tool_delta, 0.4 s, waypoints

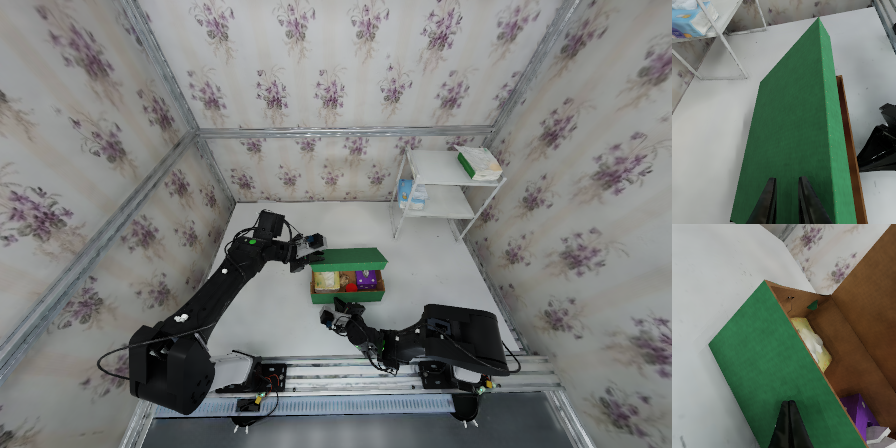R 8 724 263, -51 26 82, 50 -68 53, 0. L -46 571 347, 81 55 21, 11 21 -97, 16. Camera 788, 0 77 64, 100 -1 0

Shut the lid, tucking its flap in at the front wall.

R500500500 L457552521494489490501
